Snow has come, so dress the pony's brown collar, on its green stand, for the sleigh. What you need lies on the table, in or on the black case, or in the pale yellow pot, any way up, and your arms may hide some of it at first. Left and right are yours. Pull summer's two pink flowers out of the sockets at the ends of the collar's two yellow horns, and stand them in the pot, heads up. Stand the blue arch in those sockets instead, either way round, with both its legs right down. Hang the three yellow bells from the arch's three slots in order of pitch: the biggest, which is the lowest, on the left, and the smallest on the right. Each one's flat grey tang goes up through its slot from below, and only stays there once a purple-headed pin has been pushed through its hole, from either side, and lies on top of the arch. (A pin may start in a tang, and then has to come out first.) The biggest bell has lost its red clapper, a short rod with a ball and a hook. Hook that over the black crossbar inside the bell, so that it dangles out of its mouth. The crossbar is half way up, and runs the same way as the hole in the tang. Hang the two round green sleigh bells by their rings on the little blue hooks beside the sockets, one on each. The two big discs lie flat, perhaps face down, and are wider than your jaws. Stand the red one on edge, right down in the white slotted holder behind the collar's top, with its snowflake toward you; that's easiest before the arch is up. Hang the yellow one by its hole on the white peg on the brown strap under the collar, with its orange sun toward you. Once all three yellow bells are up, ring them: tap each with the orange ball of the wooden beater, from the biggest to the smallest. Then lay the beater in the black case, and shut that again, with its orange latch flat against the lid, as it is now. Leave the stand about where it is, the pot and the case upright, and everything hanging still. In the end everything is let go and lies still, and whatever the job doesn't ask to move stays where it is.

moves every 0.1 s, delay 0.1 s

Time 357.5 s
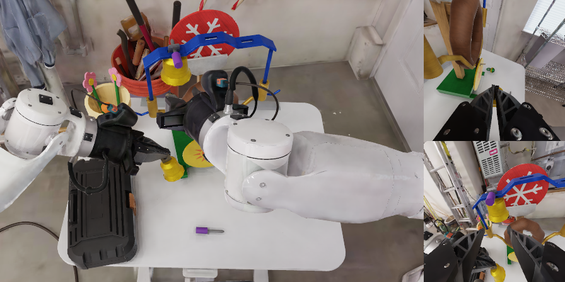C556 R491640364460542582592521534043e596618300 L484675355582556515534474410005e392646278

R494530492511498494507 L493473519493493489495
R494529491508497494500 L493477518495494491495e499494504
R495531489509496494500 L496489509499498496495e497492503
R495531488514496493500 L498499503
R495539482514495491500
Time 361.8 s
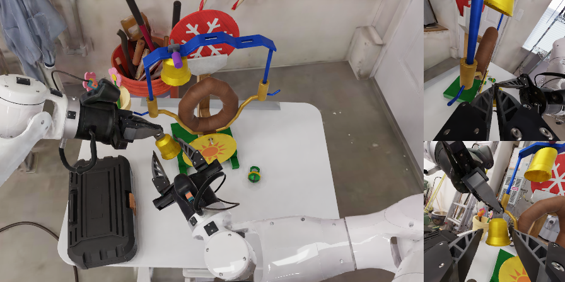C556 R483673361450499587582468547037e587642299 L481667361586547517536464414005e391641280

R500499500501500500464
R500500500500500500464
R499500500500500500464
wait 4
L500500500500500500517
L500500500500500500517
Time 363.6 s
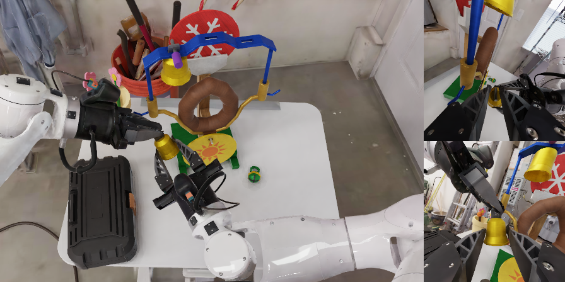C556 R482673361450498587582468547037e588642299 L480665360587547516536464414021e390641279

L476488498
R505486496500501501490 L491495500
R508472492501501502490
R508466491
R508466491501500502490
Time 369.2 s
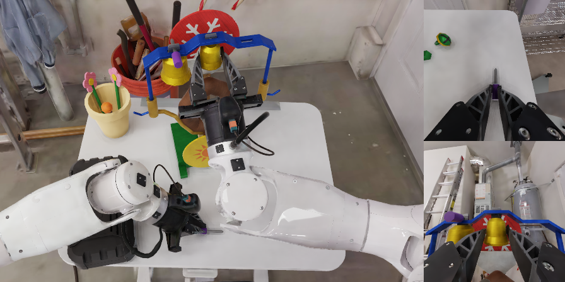C556 R505627382480462590598500522037e592643296 L503717331559581501502499400014e401652286

R500495500 L501488500
R500498500 L500490500
L500489500
L501489500
L501490499
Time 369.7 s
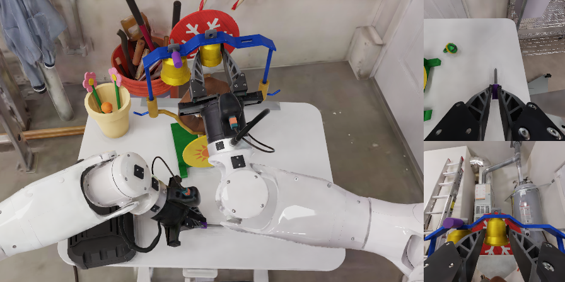C556 R505626382480462590598500522037e592642296 L503712331559581501502500400014e400650286

L500491500
L500491500
L500491500
L501493500
L501496500
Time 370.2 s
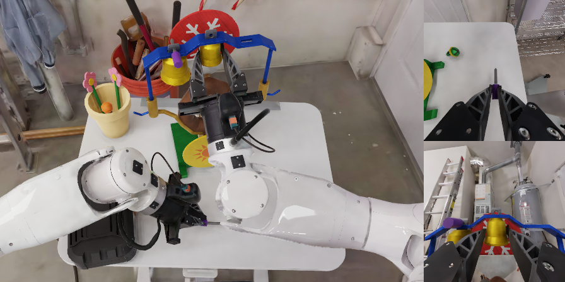C556 R505626382480462590598500522037e592642296 L503708331559581501502500400014e400649286

L500498499
L500498499
L500498499
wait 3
L490480502498494494490
L479461504497489489490
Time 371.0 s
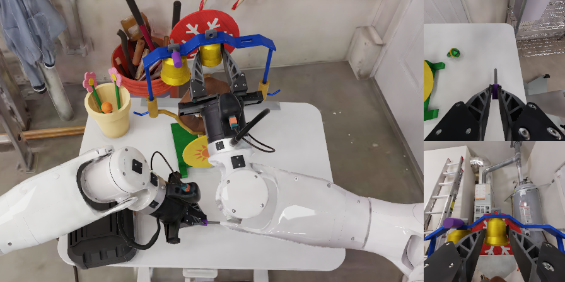C556 R505626382480462590598500522037e592642296 L502704331562578501504498400014e397647283

L473456507498487487490
L475456504497487487490
L474456505497487487490
L475455505498488487490
L474457505497487488490
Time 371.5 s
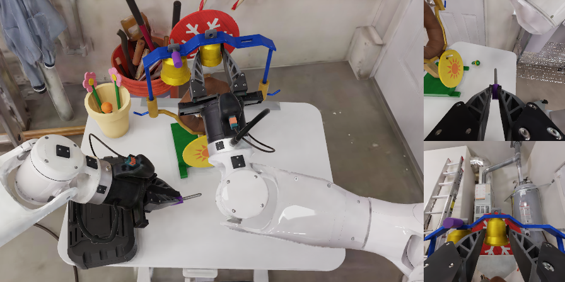C556 R505626382480462590598500522037e592642296 L488680333578561515527489404014e384637267

L475457505497487488490
L477459505496488488490
L479460506496488488490
L484459508495488489490
L488459509493489490490
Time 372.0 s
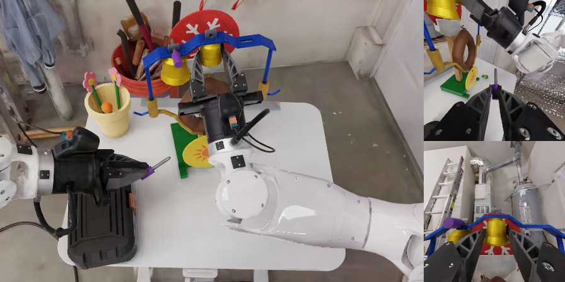C556 R505626382480462590598500522037e592642296 L476657336585543530544473414014e377622253

L492457511492489489490
L494457513491489490490
L499457514490490490490
L503456515490490490490
L506461515490490491490
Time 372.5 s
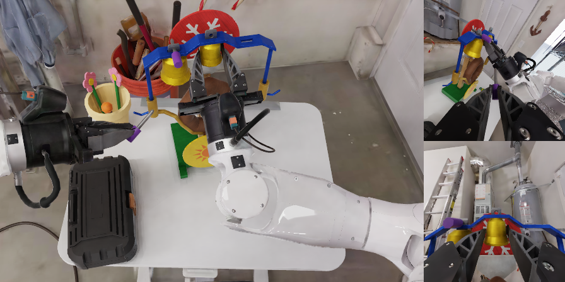C556 R505626382480462590598500522037e592642296 L475633343586531540551448431014e377617251

L507465514490490491490
L510470513490490492490
L512475512491489493490e506526521
L515480511491488494490e509527525
L517485511491487494490
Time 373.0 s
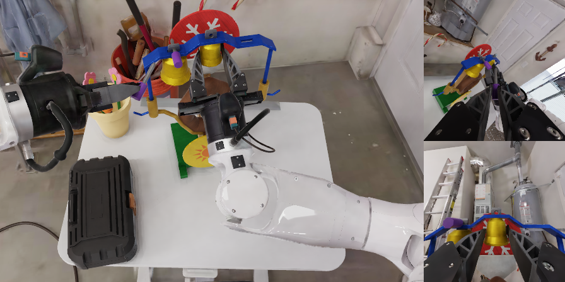C556 R505626382480462590598500522037e592642296 L479619351580527554554429455014e379626261

L520490510491486495490
L522495509491486496490
L525500508491486497490
L526504507491485498490
L517503502495492499490
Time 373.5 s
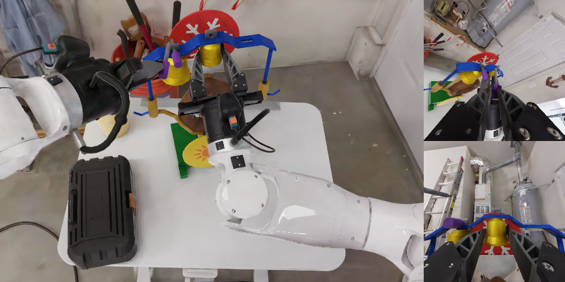C556 R505626382480462590598500522037e592642296 L490617358563532571557419485014e388634278

L515503502496494500490
L514505507494490500490
L517504504495492499490
L509503503497495500490
L507504502497496500490
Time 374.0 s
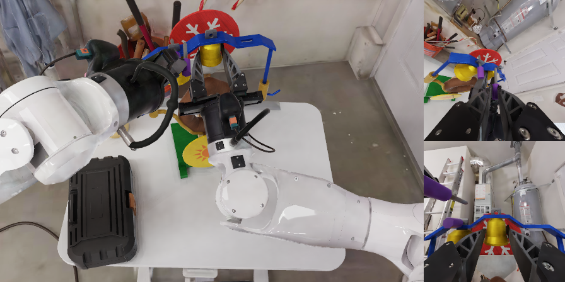C556 R505626382480462590598500522037e592642296 L496618359555537575557418498014e397636292

L507503504497495499490
L508503503497495500490
L507503503497495500490
L507503503498496500490
L506504503497496500490
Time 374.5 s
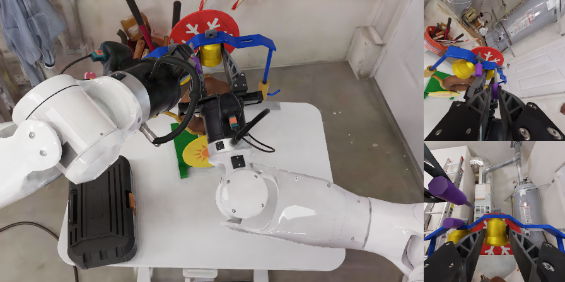C556 R505626382480462590598500522037e592642296 L500619361548539578555417507014e403634298

L506503502497496500490e505487508
L504502501e500488504
hold
hold
hold
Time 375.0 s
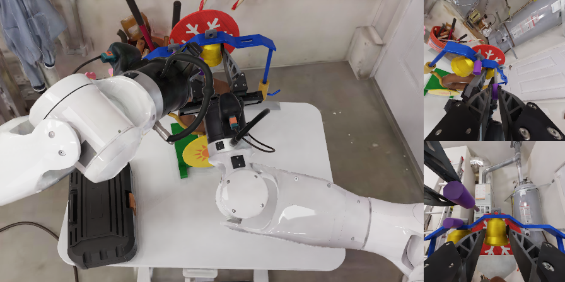C556 R505626382480462590598500522037e592642296 L501619362545541579555417512014e405631301

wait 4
L507500502
L513500504
L513500503
L510501503e504491505
L508501503e501489504
L507500503
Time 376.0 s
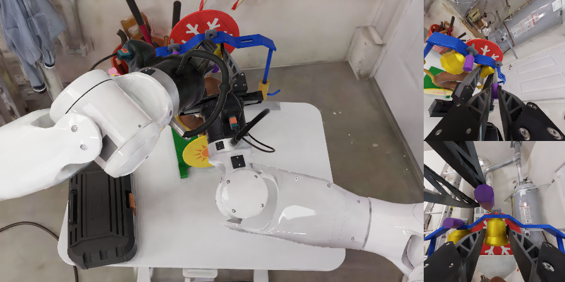C556 R505626382480462590598500522037e592642296 L507619364545541579555417512014e408629304

L507500503
L504500504
L501500506
L501500505e496493499
L501500502e496493499
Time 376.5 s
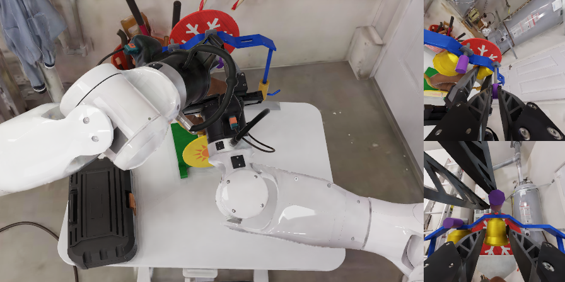C556 R505626382480462590598500522037e592642296 L508620366546541579555417512014e409628305

hold
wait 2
L500501501
L500501502501500500490
L500501503
L499502504
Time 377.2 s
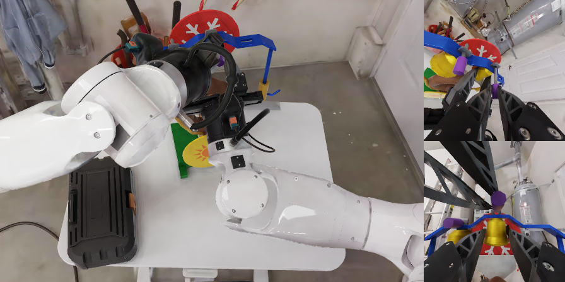C556 R505626382480462590598500522037e592642296 L508619367545540579555417511014e408626305

L499501505
L499501505e498494500
L499500508e498494500
L497499510
L498500508
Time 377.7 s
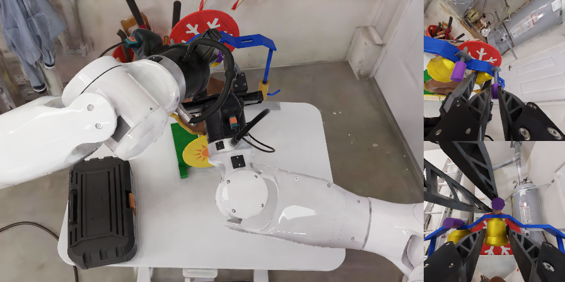C556 R505626382480462590598500522037e592642296 L507620370545540579555417511014e408625304

L498500507
L498500507
L498500507
L498500507
L499500505
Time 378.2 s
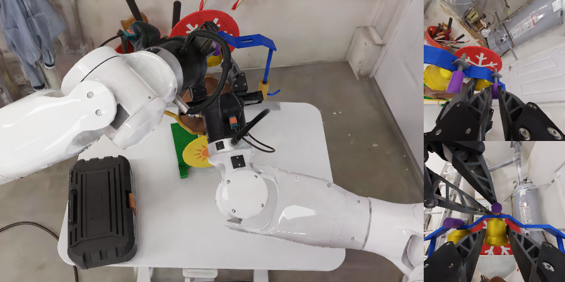C556 R505626382480462590598500522037e592642296 L506620374545540579555417511014e408625304

L500500502
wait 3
R500502500 L500501500
R500504500 L500502500
R500503500499500500514
R500503500499500500512
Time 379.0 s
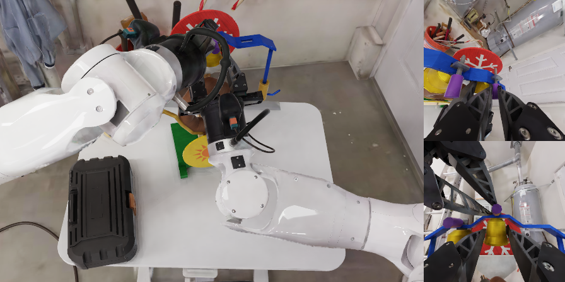C556 R505626382480461590598500522038e592642296 L506620374545540579555417511014e408625304

R500502500499500500510
R501503500
R501503501
R501503501
R500503501 L500500500500500500514
R500502500 L500500500500500500510
L500500500500500500507
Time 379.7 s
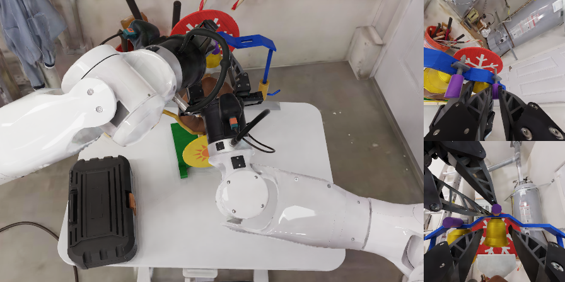C556 R505626382480462590598500522048e592643296 L506620374545540579555417511023e408625304

hold
hold
hold
R502505489 L495496492
R504510477 L491492484
R504513472 L489488481
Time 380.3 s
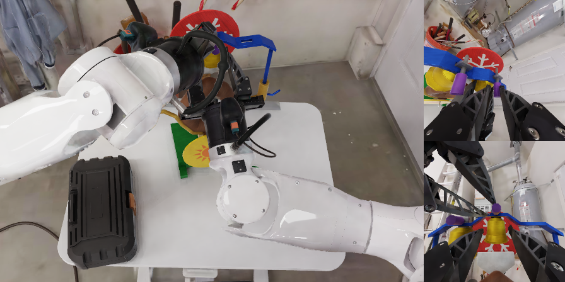C556 R506628378480462590598500522048e593643294 L504619371545541579555417511023e405626302

R504512472 L489488481
R497514482497496496500e510505485 L484503486503505503500
R490517491494493492500e512499487 L480518490505510506500
R493512495495494493500 L481521494503509506500
R492511495495493492494 L482519493504509505508
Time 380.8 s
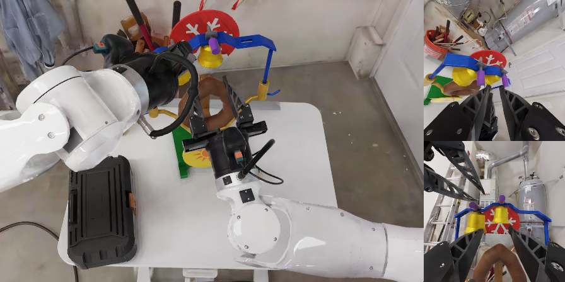C556 R504636369470470590595493529048e599643288 L496623365551540576561421501023e395626292

R489514494494492491494 L479522493505511506508
R491511495495494493500 L481521494503509506505
R491511495495494492500 L482520494504509505506
R489514494494492491500 L479523493505511506505
R492511495495493493500 L481522495503508506500
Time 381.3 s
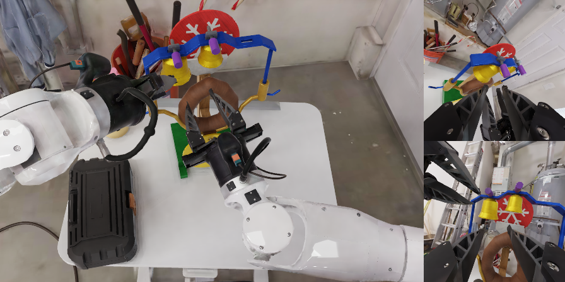C556 R499644366454486588588482543043e603639286 L486633360561540568568429481034e384626275

R492511496495494492493 L481521495504508506505
R489514495494492490493 L478524493505511507505
R491510495496493493500 L479522496503508506500
R492510496496494493500e503497497 L481522496503509505505
R489515495494492491500 L479525493504511506505
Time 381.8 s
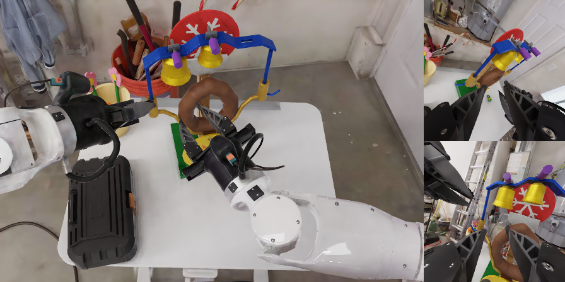C556 R494652363442503582578474556037e605635285 L477644357569542560570440462041e379622262

R492509496495494493500 L479523496503508506500
R492509497496494492493 L480521495503509506505
R489512495495492491493 L477524494505511507505
R492510497495494493500 L479522497503508505500
R492510497495494492495 L480522495503508505505
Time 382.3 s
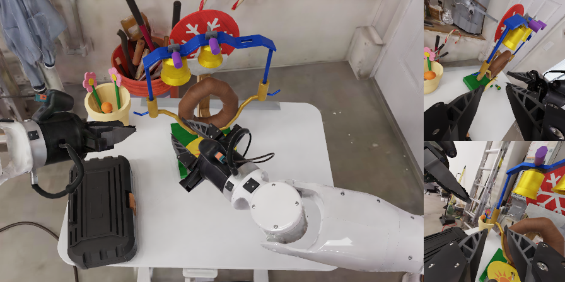C556 R489659361434520573566469568031e606632286 L467656353573546550568451445047e377619255

R489513495494492491500 L478524494505510507505
R491510496496493493500 L480522496503508506500
R491511497496494492500 L480521496503509505505
R489515496494492491500 L477524494505511506505
R490510496495493493500 L479521496504508506500
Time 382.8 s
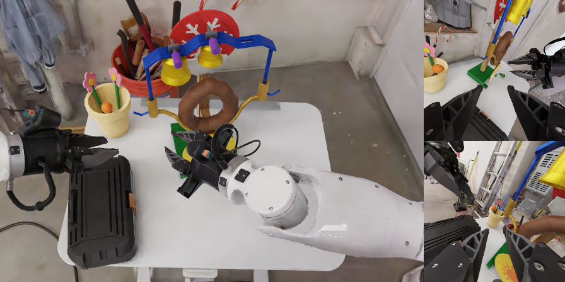C556 R483667357430539560550468580027e603630289 L456667349577551539560465428055e377619253

R492511498495494492493 L480521496503508506505
R489514495494492491493e490501512 L478523494505510506505
R491510497496494493500e491502510 L481521496504508505500
R491509498496494493500 L481521495503509506505
R489513496494492491500 L479524494505511507505
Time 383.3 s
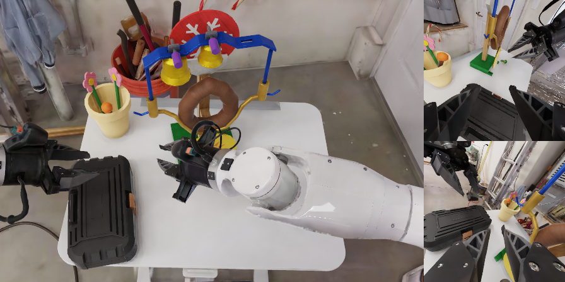C556 R479675354430555546535470589020e599629295 L447678346577557529549477416062e377620253

R491511498495494493500 L481520496504508505500
R491511498495494492493 L481521495503509505505
R490515495494492490493 L478524494505511506505
R491510497496493493500 L481521496504508505500
R492512498496494492500 L481521495503508506505e502510502
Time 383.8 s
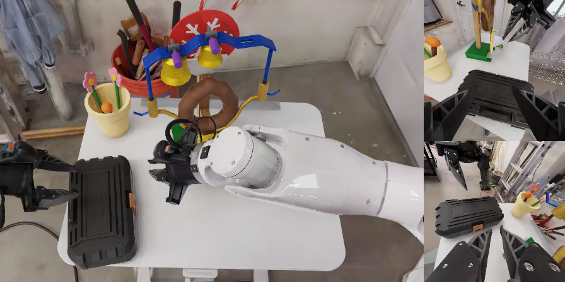C556 R474682351435569531518475595014e591626303 L436690342574564521535489407068e377622255

R490515497494493490500 L479524493505511507505e502512503
R490511498495493493500 L482519496504509505500
R491513499495493492495 L484521497503507504500
R490517496493492489495 L485525498504507504500
R492510498496494492500 L490520497501504503500
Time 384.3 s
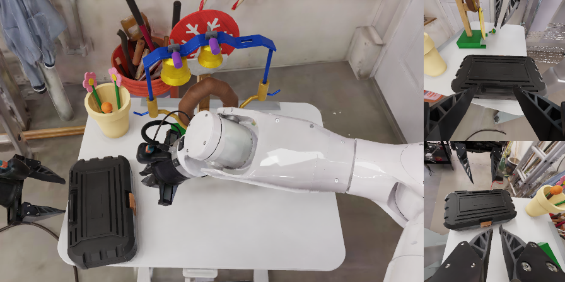C556 R469690347445582513501485599009e580622310 L427702339570570513519500402072e378627257

R494508501497495494500 L497517499
R493511498496494493500 L499519500
R493510499497495493500 L499520499
R495508500498496495500 L499515500501500500500
R496507500497496495492e481487507 L500508501
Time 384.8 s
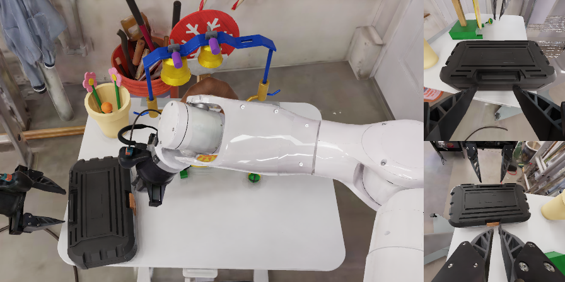C556 R466695345454589503491492599008e568618316 L426710339570571513518500402072e379630259

R495506499497496496492e481487506 L500503501
R496505501499497496500
R497506500498497496500
R496505500498497496500
R496505501499497497500
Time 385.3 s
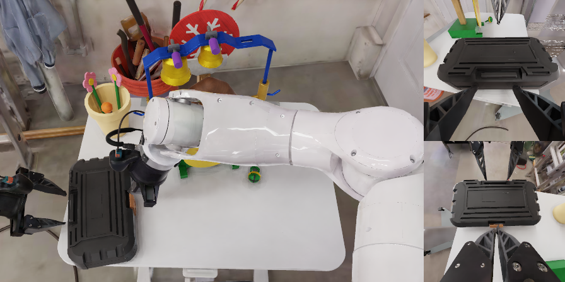C556 R464699344461592495484498599000e561615318 L426711339570571513518500402072e379631259

R497504500499497497500
R499502501
R499499502
hold
hold
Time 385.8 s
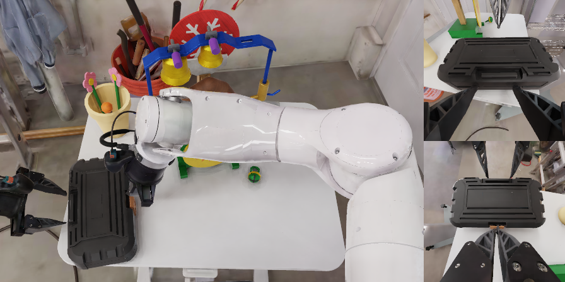C556 R463700344463593494482500598000e556615318 L426711339570571513518500402072e379631260

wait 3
R497508501
R495515502500501500500
R497517501
R499513500
R500510500
R500509500
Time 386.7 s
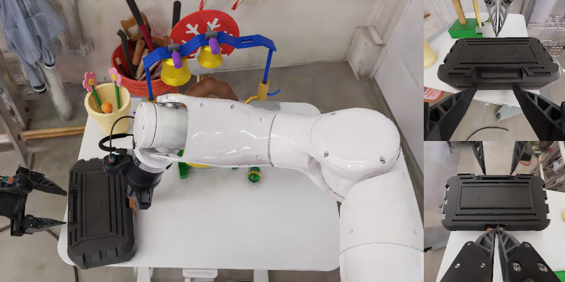C556 R462705345463593494483499598000e555617318 L426711339570571513518500402072e379631260

R503506500
R506503500
R511503501
R513504502
R515505502
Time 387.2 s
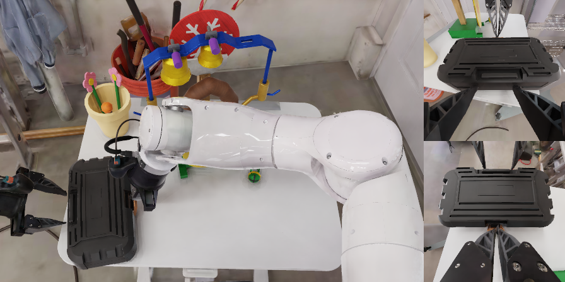C556 R465707345463593494482499598000e557618318 L426711339570571513518500402072e379631260

R515506502
R513497502
R510489501
R506487501501499503540
R504490500502498506540
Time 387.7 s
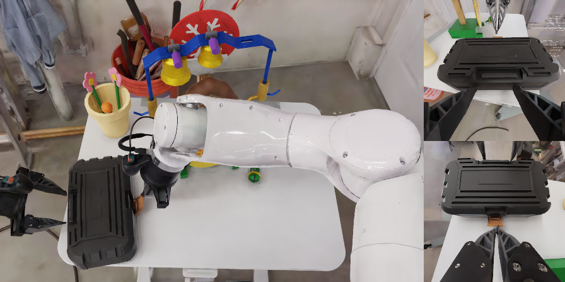C556 R470705346462592494482499598011e564617317 L426711339570571513518500402072e379631260

R505493499503496511540
R505494499504494516540
R507497498504495516534
R507498497504496515519
R505498497504495515506
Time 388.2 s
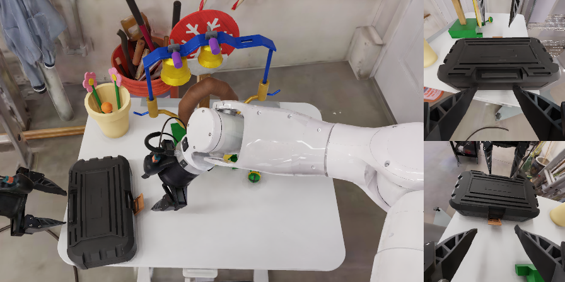C556 R473702346439579495474486596077e576620313 L426711339570571513518500402072e379631260

R506500498504494516500
R504502499503495514500
R505505500502497512500
R502506500502498509500e507518492
R501509500502499506500e503517494
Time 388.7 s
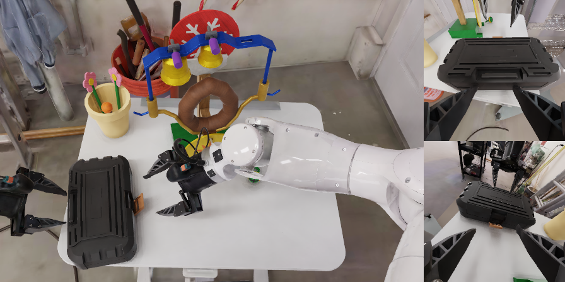C556 R475703345423563493470474592078e583626308 L426711339570571513518500402072e379631260

R497511499501498506500
R497514500501499505500
R497514500501499504500
R497512498500499503500
R498510500
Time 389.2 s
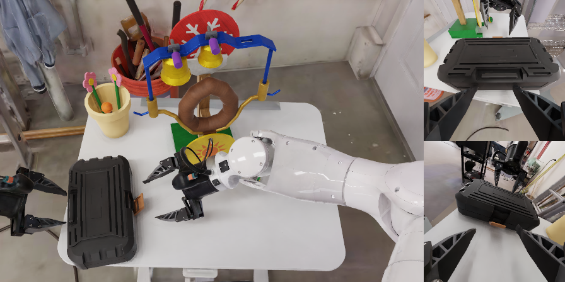C556 R473708345418556491470469590078e583633307 L426711339570571513518500402072e379631260

R499508499500500502500
R499508499501499503500
R499509499
R498509500500500502500
R498505500
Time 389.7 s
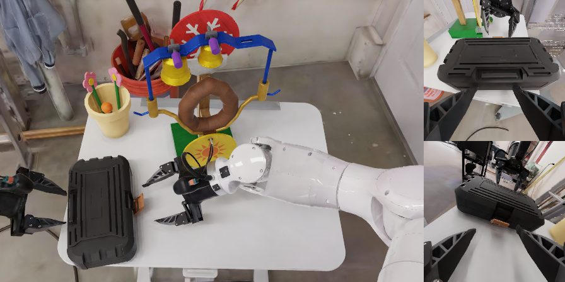C556 R472711344416553491470467589078e581635307 L426711339570571513518500402072e380631260

R500503500
hold
hold
R495503499 L501507499
R491506499 L502515499
R489508498 L503515497
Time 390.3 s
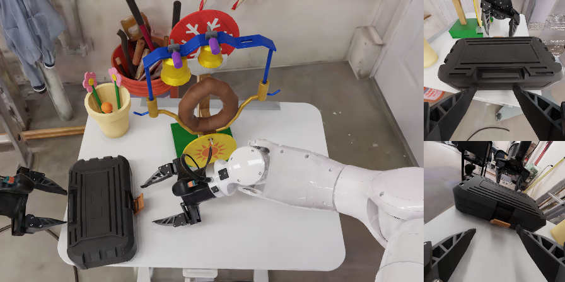C556 R470713344415552491470467589078e579637307 L426713339570570513518501402072e380631260

R489508499499500499500 L503510498
R491506498 L501505499
R492503498 L501503498
R493502499 L500502498
R493501499 L500501498
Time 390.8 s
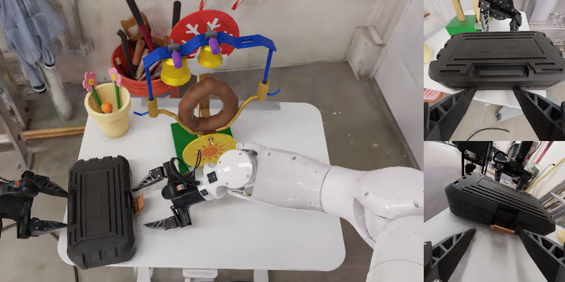C556 R465715344416553491469468590078e576639308 L427716339570570513518501402072e380633261

R495501499 L500501498
R497500499 L500501498
R497493498 L501501498
R495485498 L501501498
R494480498
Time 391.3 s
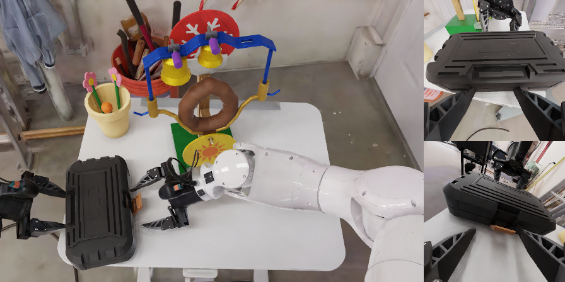C556 R464714343416554491470469590078e575638309 L427716339570571513518500402073e380633261

R494479498
R493483498500503501500
R492487498500507501500
R492491496500512501500e512506491
R491494496500515501500e513510489
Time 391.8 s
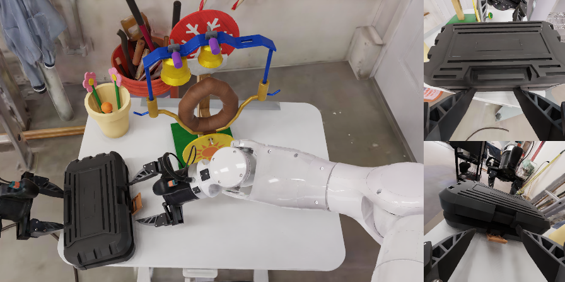C556 R462707344416554501480468593078e579636307 L427716339570571513518500402073e380633261

R493496493499515502500
R495496493499514502500
R502495494499515501500
R507494496499516501500
R504495496500508501500 L495496500
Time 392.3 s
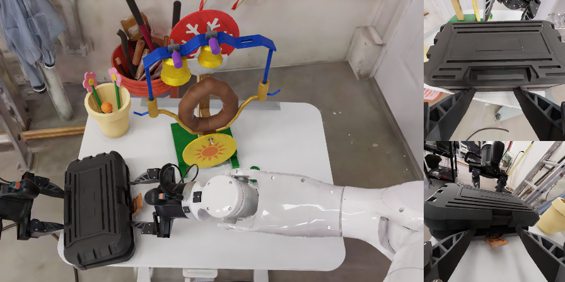C556 R463706343419553526509468594078e585640303 L427716339570571513518500402073e380633260

R499498496 L492493499
R499498499 L490492500
L491492502
L492492502
L492493502
